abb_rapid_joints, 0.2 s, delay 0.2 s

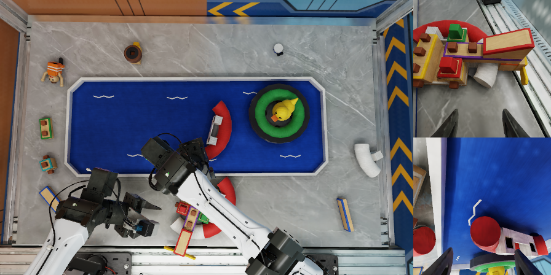R joints 51 134 118 -80 22 -57, 322 -7 70, 24 -29 -93, 93 34 13, 69. L joints -15 81 38 -50 51 94, 151 131 74, -23 -74 -63, -96 29 0, 53. Camera 301 -10 860, 10 -1 -100, 1 -100 1
T_ROB_R: MoveAbsJ [51.0,133.6,117.7,-79.6,21.6,-57.0], vmax, fine, tool0;
T_ROB_R: g_MoveTo 68.7;
T_ROB_L: MoveAbsJ [-15.0,81.5,38.2,-50.4,50.9,93.8], vmax, fine, tool0;
T_ROB_L: g_MoveTo 52.9;

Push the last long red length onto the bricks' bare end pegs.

T_ROB_R: MoveAbsJ [49.9,134.8,113.1,-74.0,21.5,-59.2], vmax, fine, tool0;
T_ROB_R: g_MoveTo 69.0;
T_ROB_L: MoveAbsJ [-15.0,82.4,38.8,-50.4,49.0,94.5], vmax, fine, tool0;
T_ROB_L: g_MoveTo 53.5;
